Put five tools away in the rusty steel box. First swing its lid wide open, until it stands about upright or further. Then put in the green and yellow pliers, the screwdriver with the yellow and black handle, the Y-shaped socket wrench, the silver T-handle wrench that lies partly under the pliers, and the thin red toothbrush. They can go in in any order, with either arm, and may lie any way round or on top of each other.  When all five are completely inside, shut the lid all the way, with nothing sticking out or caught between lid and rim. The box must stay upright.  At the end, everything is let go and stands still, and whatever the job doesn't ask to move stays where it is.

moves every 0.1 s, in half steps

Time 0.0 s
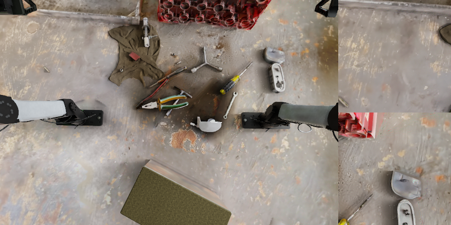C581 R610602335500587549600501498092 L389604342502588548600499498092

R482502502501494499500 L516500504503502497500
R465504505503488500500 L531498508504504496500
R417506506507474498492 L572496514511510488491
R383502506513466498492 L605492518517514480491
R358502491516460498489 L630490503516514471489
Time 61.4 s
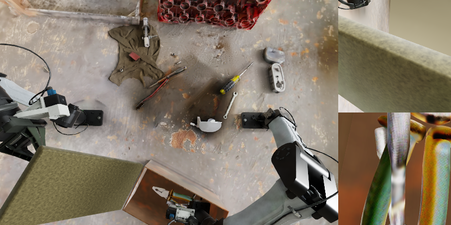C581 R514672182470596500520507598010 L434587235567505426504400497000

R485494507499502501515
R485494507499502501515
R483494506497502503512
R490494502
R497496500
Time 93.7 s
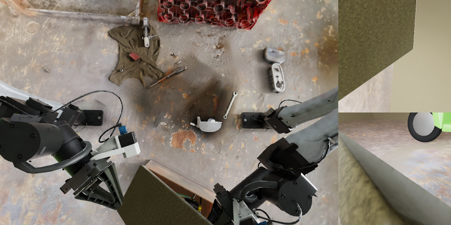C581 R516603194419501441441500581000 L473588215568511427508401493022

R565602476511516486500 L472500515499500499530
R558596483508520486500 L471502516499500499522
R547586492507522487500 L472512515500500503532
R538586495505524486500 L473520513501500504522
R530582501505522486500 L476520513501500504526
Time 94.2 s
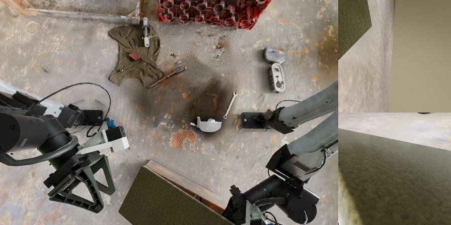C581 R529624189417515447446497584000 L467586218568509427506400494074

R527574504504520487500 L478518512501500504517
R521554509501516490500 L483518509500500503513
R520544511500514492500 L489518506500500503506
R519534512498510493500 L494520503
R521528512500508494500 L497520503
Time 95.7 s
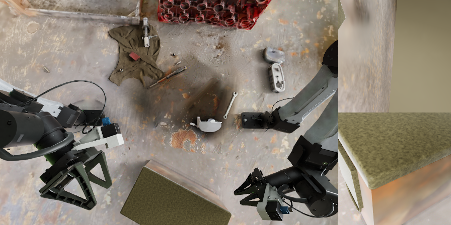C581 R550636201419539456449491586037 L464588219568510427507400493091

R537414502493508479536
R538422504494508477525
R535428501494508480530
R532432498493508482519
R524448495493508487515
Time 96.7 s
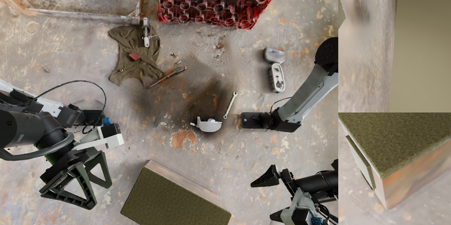C581 R558622205426554460452499588091 L464588219568510427507400493091

R504492490
R504492490
R504494490
R503496494
hold
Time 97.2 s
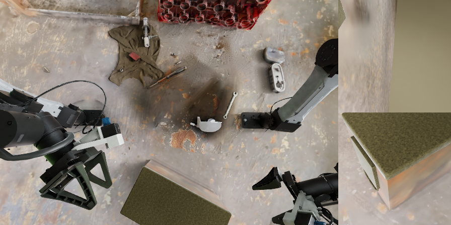C581 R559621203426554460452499587091 L464588219568510427507400493091

hold
hold
hold
hold
hold
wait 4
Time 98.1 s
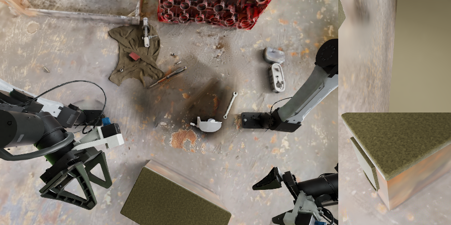C581 R559621203426554460452499588091 L464588219568510427507400493091

hold
hold
hold
hold
hold
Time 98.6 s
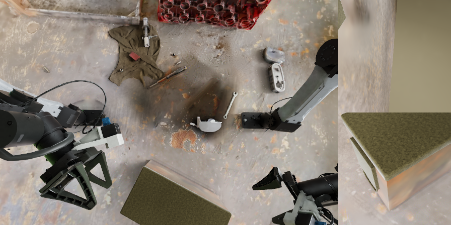C581 R559621203426554460452499588091 L464588219568510427507400493091

done
